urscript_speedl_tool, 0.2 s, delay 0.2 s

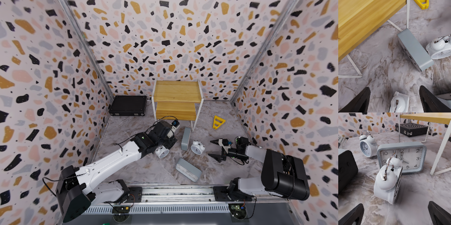R 285 706 294, -90 28 34, 36 1 93, 89. L 18 598 326, 43 70 57, 71 13 -69, 73. Camera 791, 1 77 64, 100 -2 0

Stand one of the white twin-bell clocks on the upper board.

speedl(in_tool([0.001, 0.002, -0.003, 0.00, 0.01, 0.01]), a=5) # right
rq_move(10) # right
speedl(in_tool([0.003, 0.099, 0.001, -0.55, -0.30, 0.72]), a=5) # left
rq_move(31) # left
